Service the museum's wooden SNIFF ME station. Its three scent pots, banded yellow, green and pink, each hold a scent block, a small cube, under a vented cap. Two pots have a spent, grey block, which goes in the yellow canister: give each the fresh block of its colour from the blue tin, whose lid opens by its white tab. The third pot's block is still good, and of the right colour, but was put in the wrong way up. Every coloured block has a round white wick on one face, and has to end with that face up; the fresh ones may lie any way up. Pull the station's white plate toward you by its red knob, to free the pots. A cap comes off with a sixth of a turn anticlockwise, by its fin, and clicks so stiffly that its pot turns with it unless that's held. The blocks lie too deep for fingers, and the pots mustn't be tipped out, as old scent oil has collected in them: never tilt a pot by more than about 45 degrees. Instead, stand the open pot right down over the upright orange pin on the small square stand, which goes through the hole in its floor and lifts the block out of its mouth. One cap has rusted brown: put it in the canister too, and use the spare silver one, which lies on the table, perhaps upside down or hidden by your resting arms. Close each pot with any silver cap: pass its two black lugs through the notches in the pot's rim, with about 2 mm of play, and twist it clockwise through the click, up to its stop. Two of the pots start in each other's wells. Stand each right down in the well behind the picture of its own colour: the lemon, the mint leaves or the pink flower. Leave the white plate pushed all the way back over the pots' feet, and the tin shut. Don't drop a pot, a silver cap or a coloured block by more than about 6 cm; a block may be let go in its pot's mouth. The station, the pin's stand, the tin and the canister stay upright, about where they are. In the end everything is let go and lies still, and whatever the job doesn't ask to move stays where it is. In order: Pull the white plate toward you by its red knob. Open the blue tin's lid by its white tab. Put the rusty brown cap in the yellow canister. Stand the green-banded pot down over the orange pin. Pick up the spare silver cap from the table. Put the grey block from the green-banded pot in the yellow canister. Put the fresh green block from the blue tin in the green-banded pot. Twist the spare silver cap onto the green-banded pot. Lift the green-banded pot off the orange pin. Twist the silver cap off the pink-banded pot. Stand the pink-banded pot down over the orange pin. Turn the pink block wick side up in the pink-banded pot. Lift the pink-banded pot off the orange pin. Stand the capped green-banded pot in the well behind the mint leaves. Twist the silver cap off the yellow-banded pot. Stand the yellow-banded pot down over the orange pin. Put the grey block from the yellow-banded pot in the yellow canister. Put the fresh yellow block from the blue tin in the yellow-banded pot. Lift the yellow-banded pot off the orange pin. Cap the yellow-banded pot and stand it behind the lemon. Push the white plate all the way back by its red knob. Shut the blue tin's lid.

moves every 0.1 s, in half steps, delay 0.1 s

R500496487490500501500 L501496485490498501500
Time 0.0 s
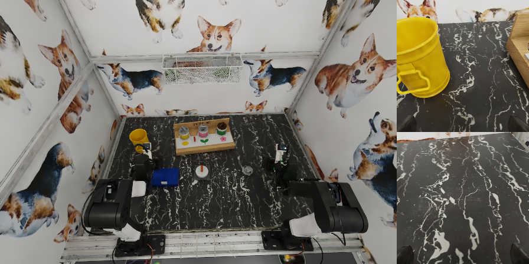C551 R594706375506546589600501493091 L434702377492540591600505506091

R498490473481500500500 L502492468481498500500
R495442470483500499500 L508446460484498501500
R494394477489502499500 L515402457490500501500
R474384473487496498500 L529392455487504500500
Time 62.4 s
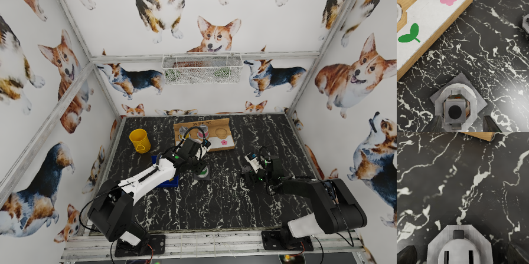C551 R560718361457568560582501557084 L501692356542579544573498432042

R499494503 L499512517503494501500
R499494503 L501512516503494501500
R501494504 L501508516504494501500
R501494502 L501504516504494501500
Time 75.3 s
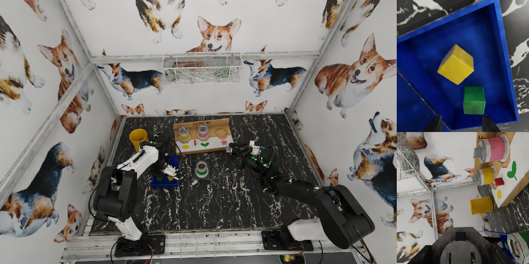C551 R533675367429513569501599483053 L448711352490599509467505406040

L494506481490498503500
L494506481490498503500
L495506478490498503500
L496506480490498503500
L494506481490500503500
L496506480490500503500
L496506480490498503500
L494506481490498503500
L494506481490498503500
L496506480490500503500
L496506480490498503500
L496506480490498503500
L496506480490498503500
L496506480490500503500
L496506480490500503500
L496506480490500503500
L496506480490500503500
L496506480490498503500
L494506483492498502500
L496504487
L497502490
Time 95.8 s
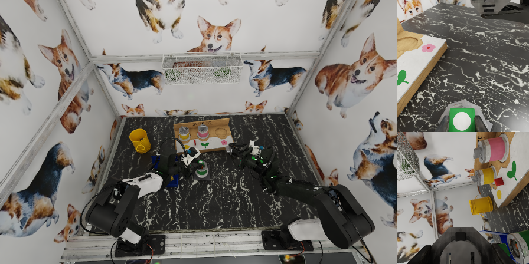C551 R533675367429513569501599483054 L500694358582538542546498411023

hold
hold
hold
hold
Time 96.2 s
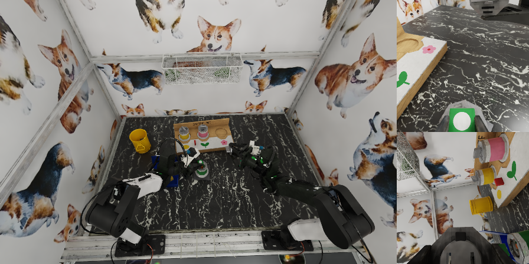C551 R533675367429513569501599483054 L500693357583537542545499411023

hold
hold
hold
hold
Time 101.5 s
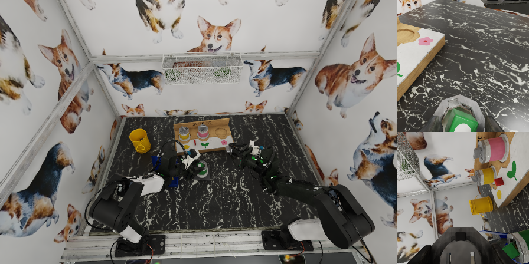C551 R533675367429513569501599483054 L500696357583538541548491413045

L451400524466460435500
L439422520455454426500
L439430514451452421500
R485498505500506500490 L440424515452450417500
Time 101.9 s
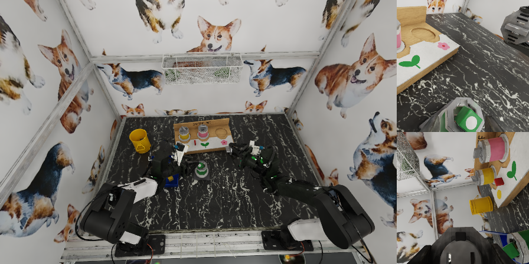C551 R533675367429513569501599483054 L492690359580530552560459431045

R468496511500512500490 L437418520454448416500
R430492506500510500490 L435416521454446418481
R406486503500508500490 L433420520454444418481
R398484502498506501490 L432426518452442419490
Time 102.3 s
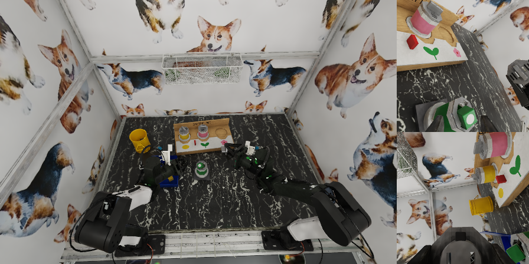C551 R525675367429513570501599483054 L483687359572523566554422468032

R398486502498508501490 L430436517451442419500
R400494503496508499490 L424438518454440423500
R399500501495508497490 L420436520458438423500
R399500499496508499490 L455434517471450436500
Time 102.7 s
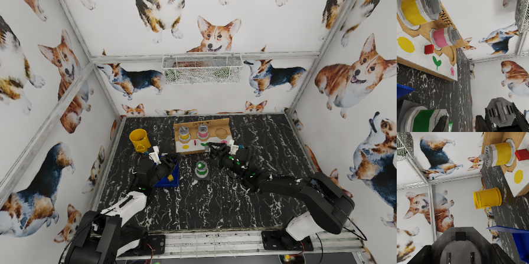C551 R506671365428512568501599484054 L473680361557519580527404504027

R396496498496506499490 L490428516483462447500
R415496496496504499490 L526436517495480464500
R432498497497504499490 L549440514503492476500
R465504501 L532446513510494484500
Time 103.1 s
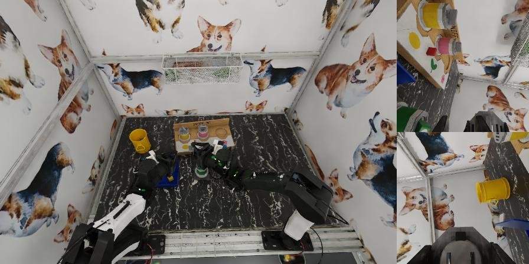C551 R489669364427511568500599484054 L472677361547522586505403522027

R484512503497504497490 L513450515511494488500
R497516503495504497490 L497448516513494489500
R499514503 L497444516516496491500
R498512501 L501442515518498490500
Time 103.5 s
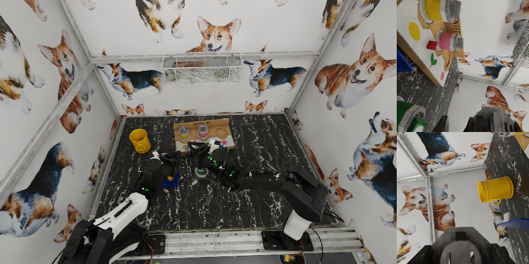C551 R486669364428511568500599484054 L475678361546524585503403526027

R498512501 L501442515518498492500
R498512501 L501440515518498492500
R498512501 L501440515518498492500
R496512499 L502440514518498492500
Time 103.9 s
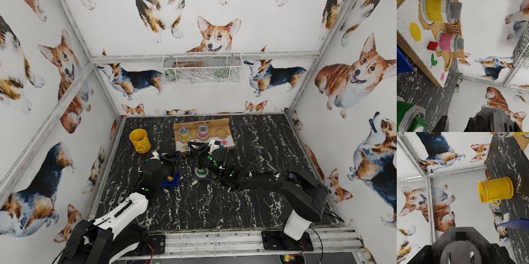C551 R486669364428511569500599484054 L475678361546524586503403526027

R496510499 L502440514518500492500
R496510499 L502440514518500492500
R496508499 L502440514518500492500
R496508499 L504440513518500492500
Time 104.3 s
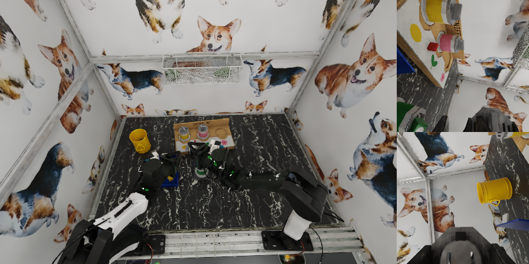C551 R486669364429512569500599483054 L475678361545524586503403526027

R496508499 L504440513518500492500
R496506499 L504440513518500492500
R496506499 L502440514518500492500
R497502499 L502440514518500492500
R495502497 L504446511516500493500
R495502497 L502454508516500493500
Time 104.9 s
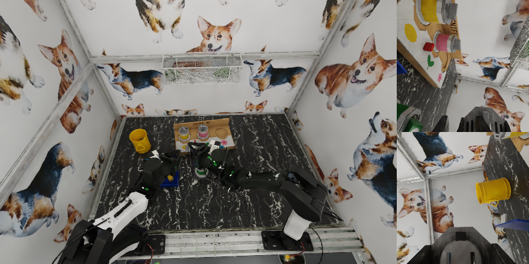C551 R486670365429512569501599483054 L475676362545523586502403524027

R495502497 L502456508515500493500
R495502497 L502456508515500493500
R495502497 L502456508515500493500
R497502499 L502456508515500493500
L501456508515500493500
L502458508515500493500
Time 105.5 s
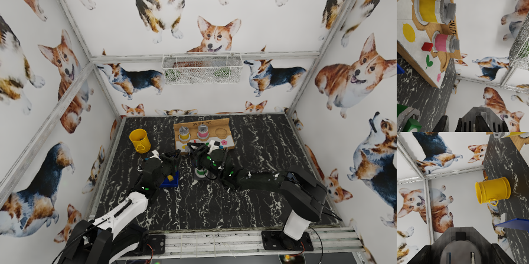C551 R485670364429513569501598483054 L475675362545522586502403524027

L502466506511500494500
L501476502509500495500
L501480502507500496500
L499480503508500498500
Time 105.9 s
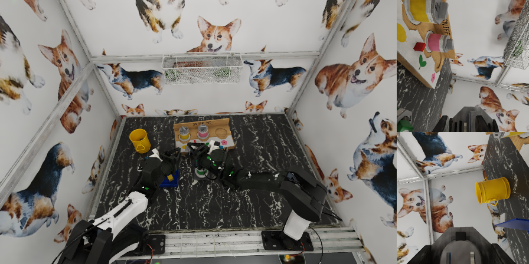C551 R485670364429513569501598483054 L475673362546518587500402521027

L499482503506500498500
L499484503506500498500
L501484502506500498500
L508482504506498498500
L517480507508496498500
L526478508508498498500
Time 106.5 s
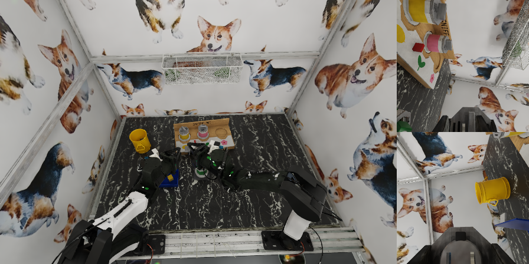C551 R485670364429513569501598483054 L476673363545518587500402520027

L532480508506498498500
L532482508506500498500
L533484506
L523488505
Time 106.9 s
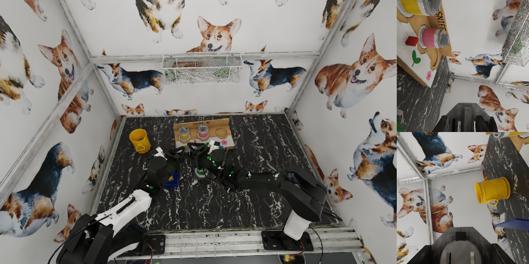C551 R485670364429513569501598483054 L481672363546517587500402519027

L512488505
L502486506
L500484506
L501486504
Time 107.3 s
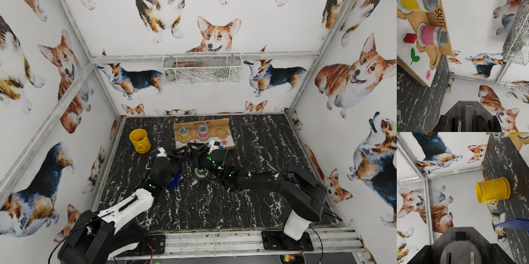C551 R485670364429513569501598483054 L483672363545517588500402519027

L503488503
L503488503
L503488503
L503488503
L503488503
L503488503
L503488503
L503488503
L503490503
L503494501
hold
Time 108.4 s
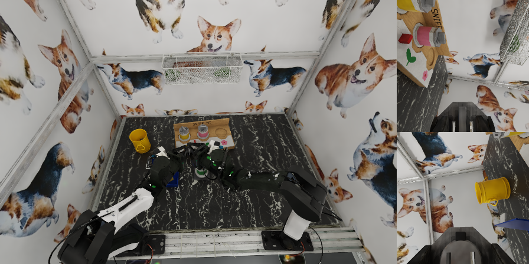C551 R485670364429513569501598483054 L483670364545515588499402517027

hold
hold
hold
L502500499500502500473
L500500500500502500473
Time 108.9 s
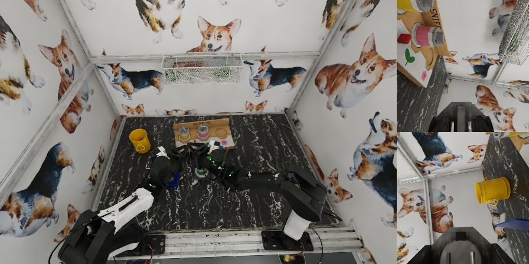C551 R485670364429513569501598483054 L483670364545515588499401517019

L502500499498502501490
L500500500500502500494
L502498499500502500494
L500500500500502500493
L502500499
hold
R500500500500500500532
